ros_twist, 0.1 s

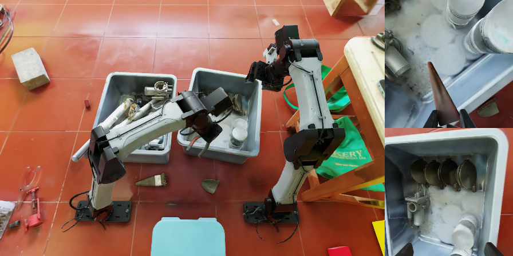R 407 -240 260, 30 29 -91, -14 -93 -34, 71. L 244 -75 186, 20 -26 -94, -75 -66 2, 23. Camera -121 -12 903, 47 0 -88, 1 -100 1

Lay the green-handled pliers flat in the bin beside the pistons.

right_twist: {linear: {x: 0.000, y: 0.000, z: 0.000}, angular: {x: 0.00, y: 0.00, z: 0.00}}
right_gripper: {position: 0.072}
left_twist: {linear: {x: 0.117, y: -0.057, z: -0.029}, angular: {x: 0.01, y: 0.01, z: 0.39}}
left_gripper: {position: 0.000}
